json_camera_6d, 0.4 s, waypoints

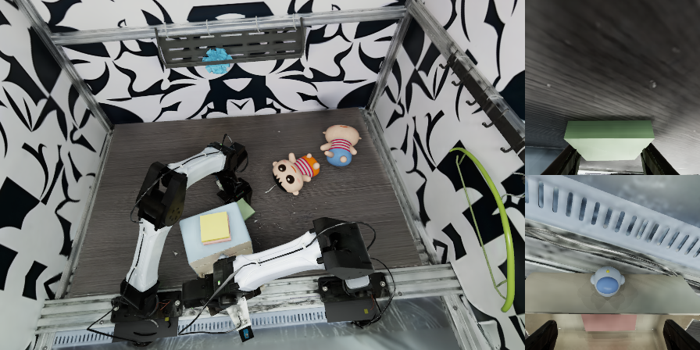R -81 331 791, -4 45 89, -92 33 -20, 87. L -73 113 998, 29 76 58, 76 -56 34, 49. Camera 909, -2 -55 -83
{"right": {"position": [-0.081, 0.331, 0.791], "rotation": [0.387, 0.831, -0.400, -0.921, 0.332, -0.202], "gripper": 0.087}, "left": {"position": [-0.073, 0.113, 0.998], "rotation": [-0.584, -0.338, 0.738, 0.756, -0.557, 0.344], "gripper": 0.049}}

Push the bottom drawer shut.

{"right": {"position": [-0.066, 0.350, 0.768], "rotation": [0.329, 0.940, -0.088, -0.932, 0.308, -0.189], "gripper": 0.087}, "left": {"position": [-0.072, 0.087, 0.959], "rotation": [-0.586, -0.332, 0.739, 0.747, -0.574, 0.334], "gripper": 0.035}}
